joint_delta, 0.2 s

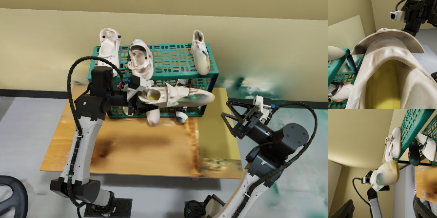R joints -39 59 78 -11 -86 89, 245 -210 502, 67 74 1, 12 -10 -99, 82. L joints -8 88 110 -54 73 38, 297 26 471, 12 -98 -16, -99 -10 -12, 58. Camera -89 -14 998, 55 1 -83, 4 -100 2

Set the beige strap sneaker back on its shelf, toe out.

R589560512557522501498 L502498502504526500459
